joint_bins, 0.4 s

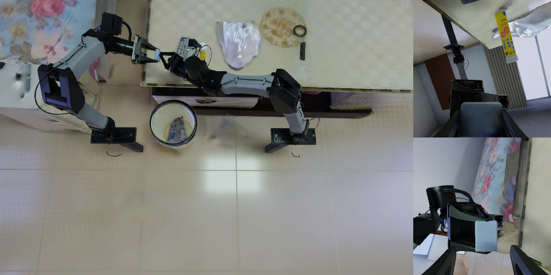R joints 70 122 93 20 19 70, 267 148 648, 62 77 -16, 21 -36 -91, 61. L joints -14 92 68 -39 70 -101, 288 194 632, -8 -95 -31, 94 -18 28, 43. Camera -222 -12 1409, 21 0 -98, 1 -100 0

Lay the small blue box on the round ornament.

127 139 144 123 127 128 171 128 128 128 128 127 128 0
